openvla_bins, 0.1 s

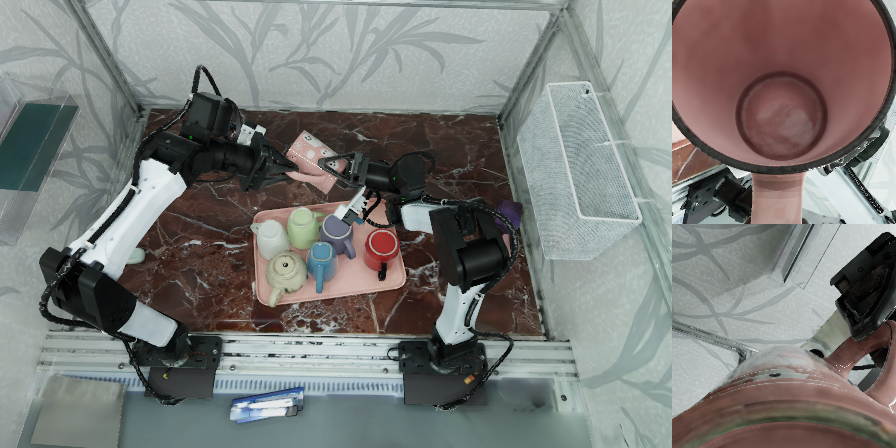R -27 -125 879, -98 -19 -9, 9 0 -100, 86. L -93 -107 814, 82 12 55, 49 -63 -60, 17. Camera 989, 2 -46 -89

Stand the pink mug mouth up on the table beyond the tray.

128 129 130 125 129 128 255 130 125 123 133 133 129 0
